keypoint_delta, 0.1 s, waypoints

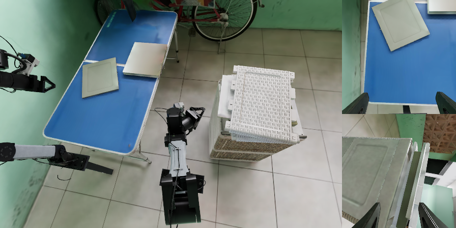R 83 725 350, 71 34 62, 24 -94 24, 56. L -622 558 440, 10 88 47, 98 -2 -18, 92. Camera 864, -8 90 44, 100 9 0

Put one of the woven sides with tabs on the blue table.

R518496442541471471531475453 L500500500500500500500500500
